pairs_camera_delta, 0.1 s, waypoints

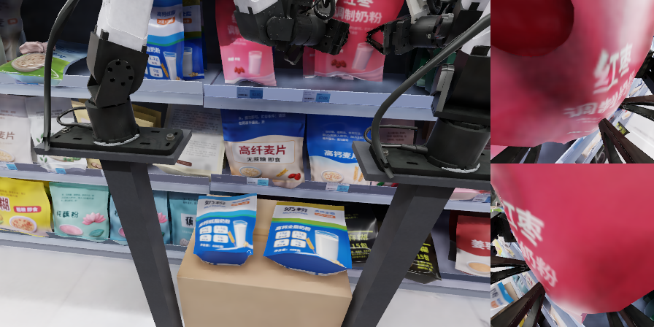R 311 -305 630, -50 -39 78, 84 -45 31, 73. L 205 -309 642, 68 -29 68, 71 51 -49, 70. Camera 282, 1 -83 -56

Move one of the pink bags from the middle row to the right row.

R: position x=-50 y=+2 z=+13 rotation rx=+3.3 ry=-10.3 rz=-4.1 grip=-5 | L: position x=+40 y=-2 z=-14 rotation rx=+6.8 ry=+10.6 rz=+4.0 grip=-4
